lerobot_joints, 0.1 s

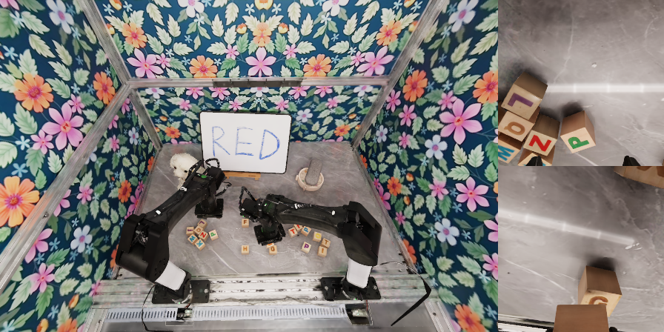R joints 60 108 80 -67 -4 47, 153 -17 79, -11 -4 -99, 24 -97 1, 29. L joints -21 89 66 -66 0 -21, 249 206 104, -2 1 -100, -1 -100 -1, 49. Camera -100 61 875, 62 -1 -79, -2 -100 0
{"right_j1.pos": 60.0, "right_j2.pos": 107.8, "right_j3.pos": 80.3, "right_j4.pos": -67.0, "right_j5.pos": -3.8, "right_j6.pos": 46.5, "right_grip.pos": 31, "left_j1.pos": -21.5, "left_j2.pos": 89.0, "left_j3.pos": 65.6, "left_j4.pos": -65.9, "left_j5.pos": 0.3, "left_j6.pos": -21.2, "left_grip.pos": 53}

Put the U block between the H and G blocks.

{"right_j1.pos": 61.5, "right_j2.pos": 112.2, "right_j3.pos": 85.6, "right_j4.pos": -68.7, "right_j5.pos": -8.1, "right_j6.pos": 56.5, "right_grip.pos": 0, "left_j1.pos": -21.5, "left_j2.pos": 89.0, "left_j3.pos": 65.6, "left_j4.pos": -65.9, "left_j5.pos": 0.3, "left_j6.pos": -21.2, "left_grip.pos": 54}
